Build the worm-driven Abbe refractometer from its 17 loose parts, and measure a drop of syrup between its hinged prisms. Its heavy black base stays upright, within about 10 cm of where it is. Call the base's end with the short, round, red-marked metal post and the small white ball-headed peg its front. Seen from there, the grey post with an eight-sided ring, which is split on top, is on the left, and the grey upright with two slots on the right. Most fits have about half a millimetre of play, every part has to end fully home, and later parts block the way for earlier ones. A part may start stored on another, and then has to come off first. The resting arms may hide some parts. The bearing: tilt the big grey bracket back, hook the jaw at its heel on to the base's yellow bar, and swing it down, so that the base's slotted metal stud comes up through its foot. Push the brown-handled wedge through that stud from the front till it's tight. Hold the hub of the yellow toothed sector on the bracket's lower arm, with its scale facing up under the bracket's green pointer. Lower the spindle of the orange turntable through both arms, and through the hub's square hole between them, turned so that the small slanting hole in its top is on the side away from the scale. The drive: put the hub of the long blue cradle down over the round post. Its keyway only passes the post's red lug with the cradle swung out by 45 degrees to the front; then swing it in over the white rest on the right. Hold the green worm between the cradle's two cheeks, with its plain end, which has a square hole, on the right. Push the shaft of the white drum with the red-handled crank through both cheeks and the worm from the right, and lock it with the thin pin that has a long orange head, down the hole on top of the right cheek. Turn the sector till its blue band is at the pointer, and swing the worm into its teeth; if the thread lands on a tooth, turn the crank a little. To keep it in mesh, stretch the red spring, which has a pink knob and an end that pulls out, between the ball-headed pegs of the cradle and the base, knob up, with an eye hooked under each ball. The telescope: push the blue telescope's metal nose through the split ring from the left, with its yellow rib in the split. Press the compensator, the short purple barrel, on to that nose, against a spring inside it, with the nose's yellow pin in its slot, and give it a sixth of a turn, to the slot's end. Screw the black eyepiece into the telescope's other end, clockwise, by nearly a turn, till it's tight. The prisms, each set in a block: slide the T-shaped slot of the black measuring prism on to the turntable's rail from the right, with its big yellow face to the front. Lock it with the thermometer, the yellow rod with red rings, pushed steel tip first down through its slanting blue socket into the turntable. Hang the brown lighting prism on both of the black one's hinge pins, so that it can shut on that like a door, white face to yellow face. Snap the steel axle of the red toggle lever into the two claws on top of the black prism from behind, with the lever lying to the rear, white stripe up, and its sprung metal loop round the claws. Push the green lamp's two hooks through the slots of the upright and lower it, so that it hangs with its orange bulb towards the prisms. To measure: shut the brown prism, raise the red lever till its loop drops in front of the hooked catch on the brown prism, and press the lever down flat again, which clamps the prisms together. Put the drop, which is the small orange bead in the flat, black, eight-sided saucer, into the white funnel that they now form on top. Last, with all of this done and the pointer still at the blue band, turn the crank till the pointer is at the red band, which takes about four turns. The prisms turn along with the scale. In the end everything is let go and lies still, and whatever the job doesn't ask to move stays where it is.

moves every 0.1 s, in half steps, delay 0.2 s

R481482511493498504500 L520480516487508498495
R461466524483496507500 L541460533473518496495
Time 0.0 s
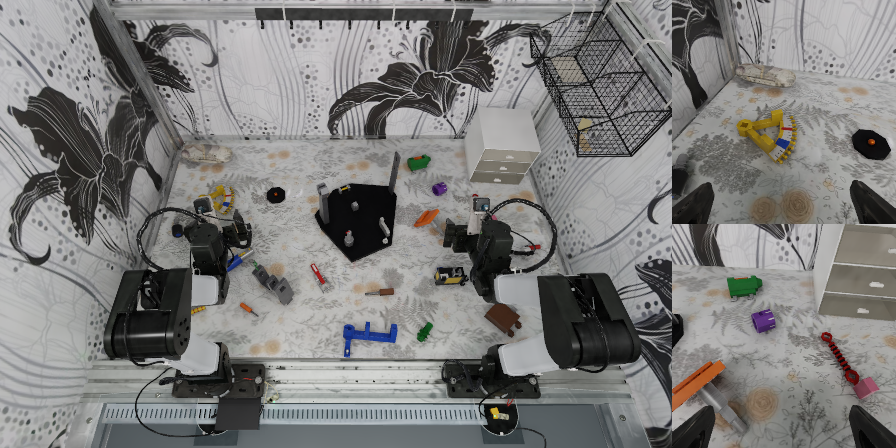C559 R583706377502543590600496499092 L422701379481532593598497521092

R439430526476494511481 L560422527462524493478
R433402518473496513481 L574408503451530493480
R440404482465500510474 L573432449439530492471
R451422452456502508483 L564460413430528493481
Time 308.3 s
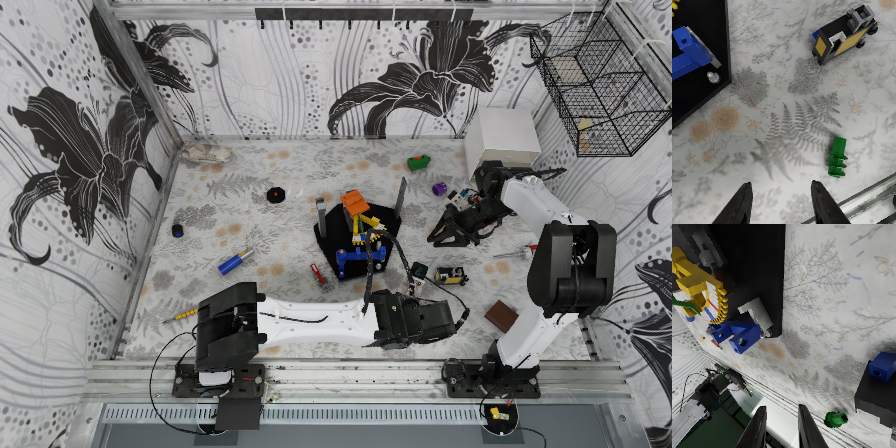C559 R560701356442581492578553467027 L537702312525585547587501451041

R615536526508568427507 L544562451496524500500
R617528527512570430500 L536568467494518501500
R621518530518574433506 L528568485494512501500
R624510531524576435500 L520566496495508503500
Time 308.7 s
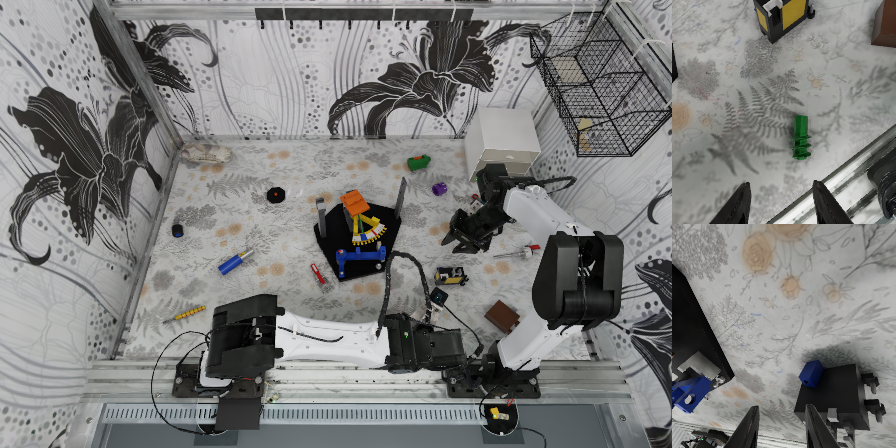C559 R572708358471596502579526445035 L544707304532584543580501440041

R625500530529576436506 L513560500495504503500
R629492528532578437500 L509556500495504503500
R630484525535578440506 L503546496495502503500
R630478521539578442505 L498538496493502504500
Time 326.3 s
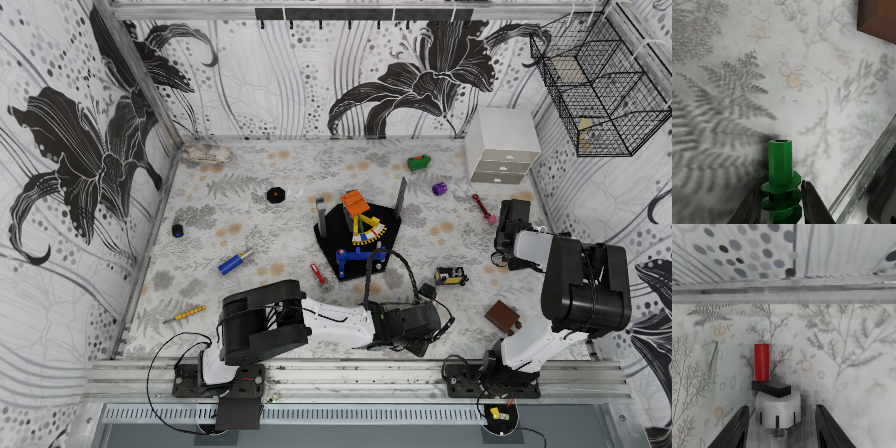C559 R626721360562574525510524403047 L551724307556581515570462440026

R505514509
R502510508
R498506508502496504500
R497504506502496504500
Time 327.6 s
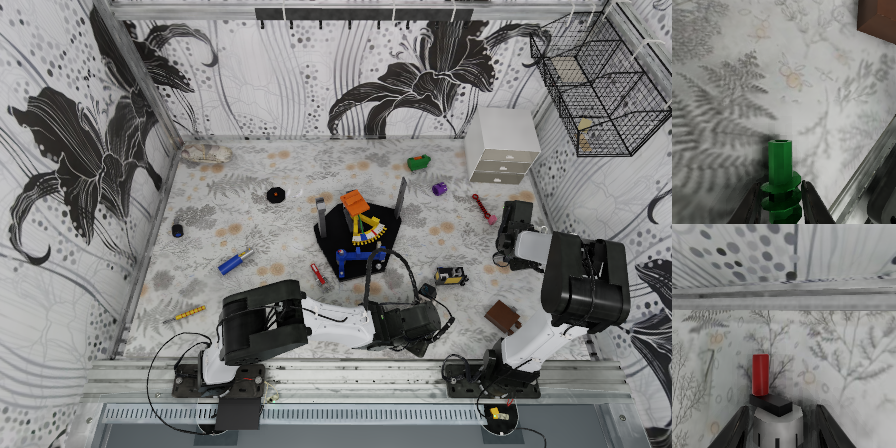C559 R628722361562574525510525404047 L551724307556581515570462440025

R496504502
R498504501
hold
hold
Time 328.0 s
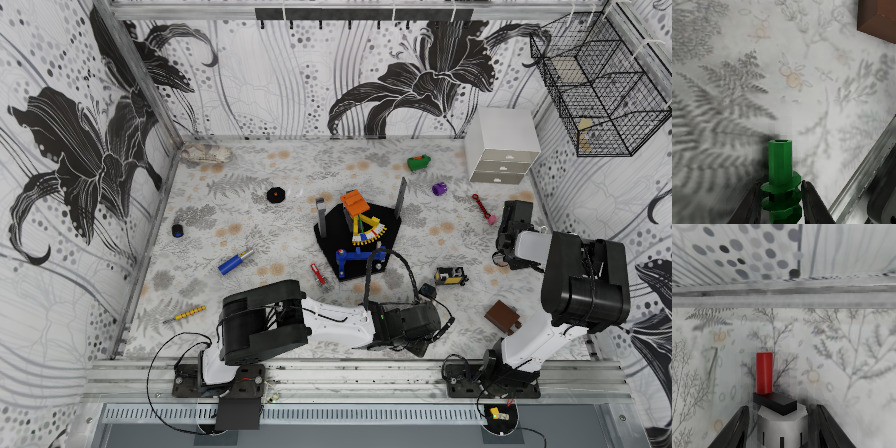C559 R628723362561574526511526404047 L551724307556581515570462440025

hold
R497502499498498501460
R497502499498498501460
R500502500498498501471
R500502500498498501471
R500502500498500501471
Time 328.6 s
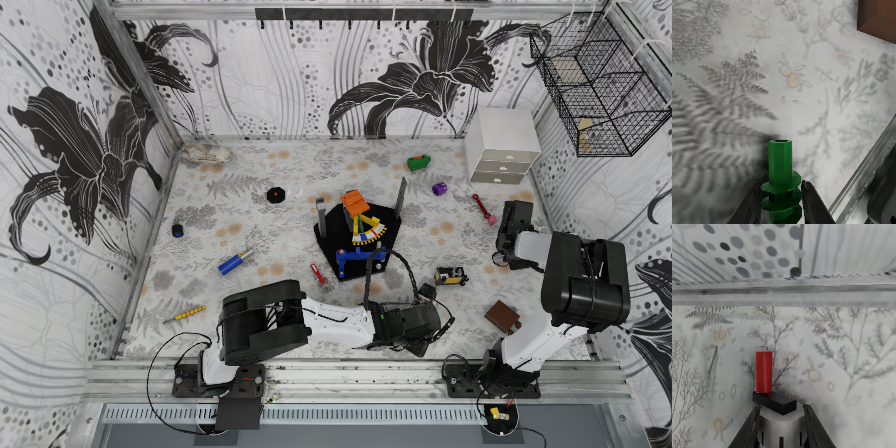C559 R627723362561575527511525404030 L551724307556581515570462440025

hold
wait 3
R493474499 L500472500
R487446498500498500490 L499446503
R476414497494504489490 L494412522512508500490
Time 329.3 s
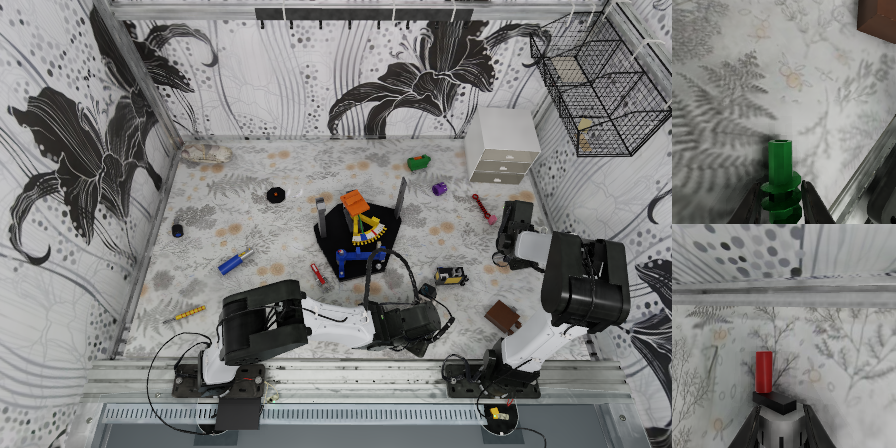C559 R627723362561575526511525404030 L551724307556581515570462440025

R465384503492510477490 L493382542526516497490
R450392541493514467490 L494370576544528492490
R444420560494518464490 L488376600560536493490
R438460561496518475490 L478398610570542498490
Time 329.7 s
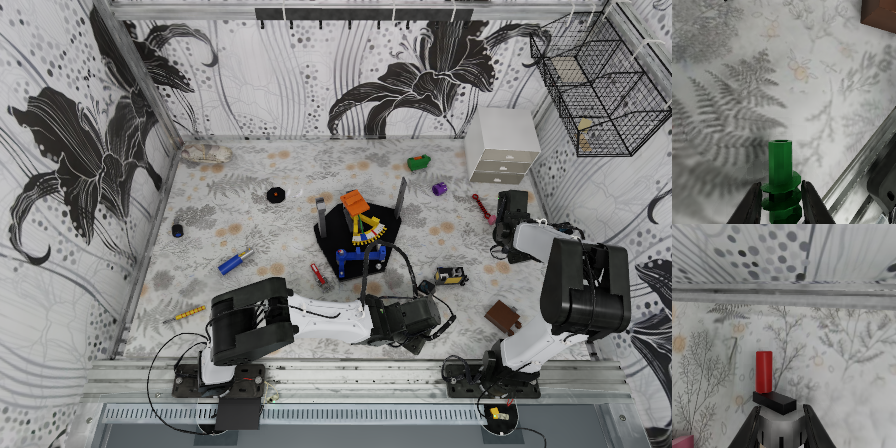C559 R621711366564573525513521403030 L547715310552584516568470434025

R434486554497516486490 L471414609575546505490
R432492539504512498490 L463424604578546510490
R431490536508510507490 L458428603578546514490
R431498524508510511490 L460424602579546516490
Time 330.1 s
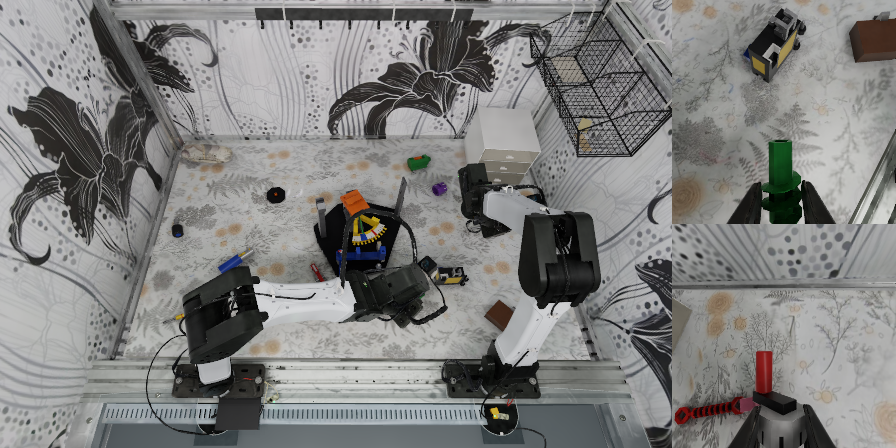C559 R608709380569569522511520403030 L540706326553580529554495416025

R430510518507508517490 L461420603581544515490
R438524507504506516490 L459422600581544520490
R447530495501504515490 L455424597582542521490
R461530491501504511490 L457430592580538525490
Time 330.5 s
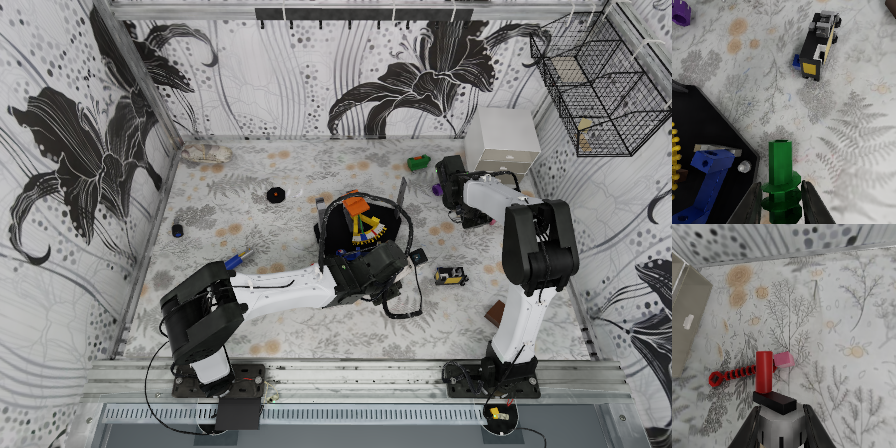C559 R597712384564573523508524403030 L530701339550576542533528410025

R469526489501504506490 L456434587575536525490
R478524489 L466448575566530521490
R484524488 L474460564560526518490
R490516490 L491474546545518507490
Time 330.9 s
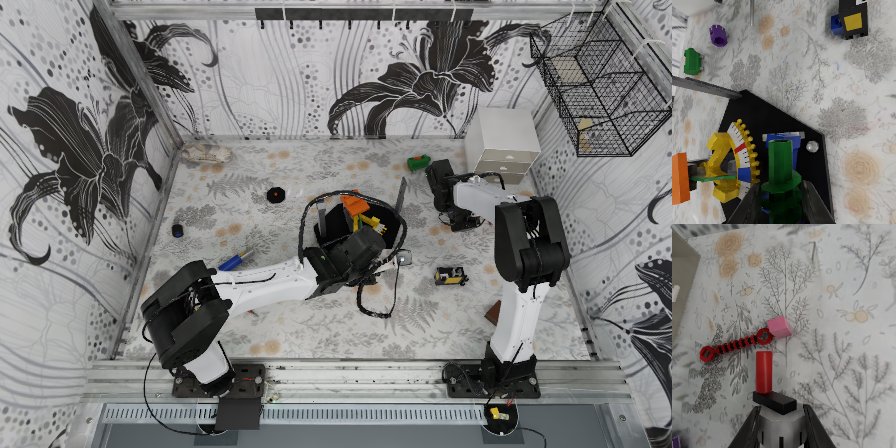C559 R592716384561576523506525403030 L520699351546571554508557418025

R493508492 L504476537536512499490
R494502494 L514474529528506489490
R494500494 L517476527522502486490
R494500494 L518474524517500486490
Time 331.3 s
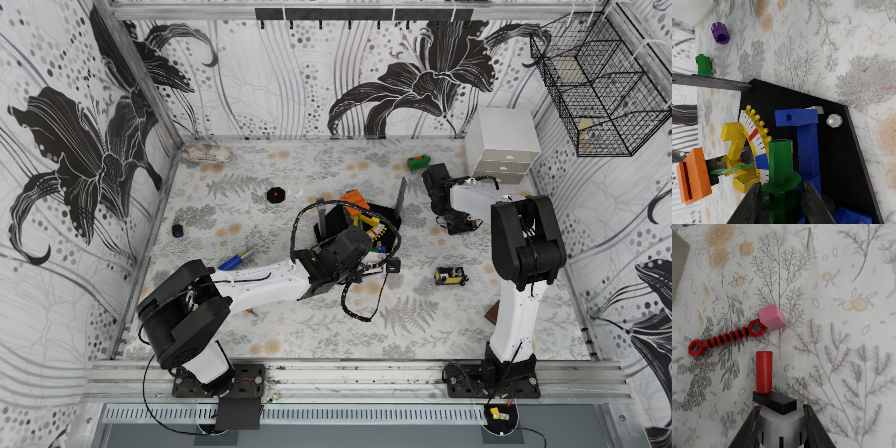C559 R592718383561576522505525403030 L516702353545568558495567426025

R494500494 L518470524516498487490
R494500494 L515468524514498488490
R494500494 L513470520514498488490
R494500494 L513472520511498487490
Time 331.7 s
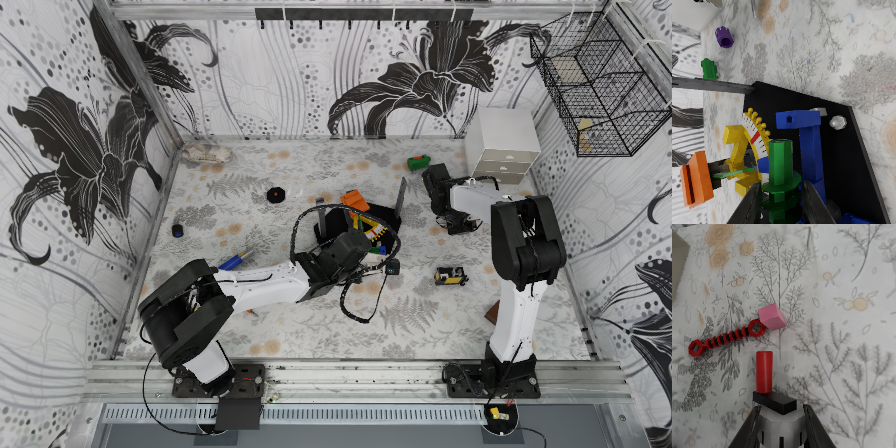C559 R592719383561576523505525403030 L517702354545566560495569428025

R494500494 L513472520511498487490
R496500493 L513472520511498487490
R499500494 L512472518511498487490
R502498495 L512472518511498487490
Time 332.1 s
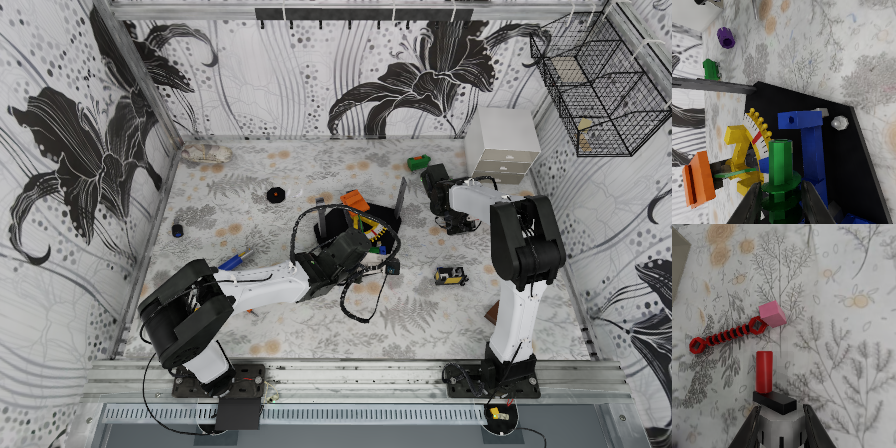C559 R591719383561576523505525403030 L517702354546566560495569428025

R503498496 L512472518511498487490
R503496496 L512472518511498487490
R503496496 L513472520511498487490
R503496496 L512472518510498490490
R503496496 L512472518510498490490
